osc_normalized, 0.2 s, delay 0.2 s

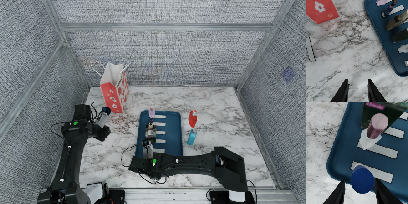R 162 89 76, 52 14 -84, 27 -96 0, 46. L 269 303 184, 44 -22 -87, -43 -90 1, 32. Camera -119 58 896, 63 1 -78, 1 -100 -1

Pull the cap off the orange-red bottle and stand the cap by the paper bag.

[-0.051, -0.093, 0.068, 0.015, -0.052, 0.134, -0.01, 0.033, -0.069, -0.016, -0.007, -0.024, -0.042, 0.35]
